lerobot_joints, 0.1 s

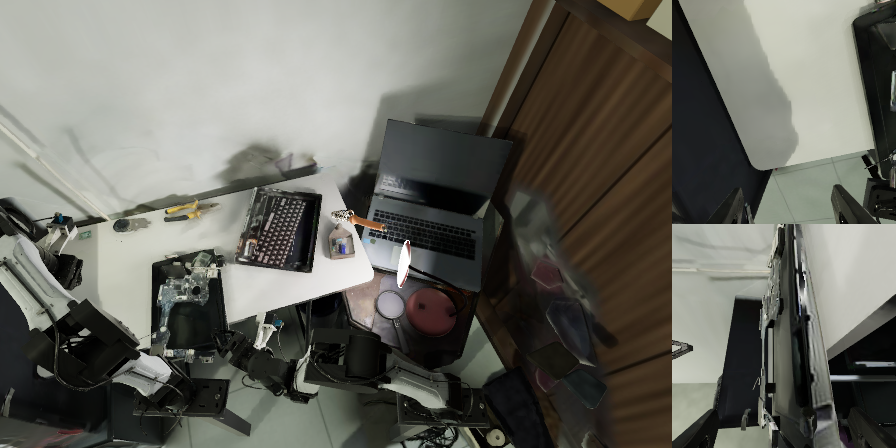R joints 84 137 60 68 27 87, 131 229 33, 54 83 -15, 3 -19 -98, 88. L joints 52 85 90 -79 0 52, 187 548 226, 16 22 -96, 1 -98 -22, 60. Camera -143 -48 948, 57 1 -82, 3 -100 1
{"right_j1.pos": 84.1, "right_j2.pos": 137.0, "right_j3.pos": 60.1, "right_j4.pos": 67.6, "right_j5.pos": 26.8, "right_j6.pos": 86.6, "right_grip.pos": 93, "left_j1.pos": 52.0, "left_j2.pos": 85.3, "left_j3.pos": 90.4, "left_j4.pos": -79.2, "left_j5.pos": -0.1, "left_j6.pos": 52.0, "left_grip.pos": 64}

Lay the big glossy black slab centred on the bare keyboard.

{"right_j1.pos": 82.0, "right_j2.pos": 140.3, "right_j3.pos": 66.5, "right_j4.pos": 63.3, "right_j5.pos": 23.4, "right_j6.pos": 86.0, "right_grip.pos": 87, "left_j1.pos": 52.1, "left_j2.pos": 85.5, "left_j3.pos": 90.7, "left_j4.pos": -78.4, "left_j5.pos": 0.1, "left_j6.pos": 52.4, "left_grip.pos": 63}
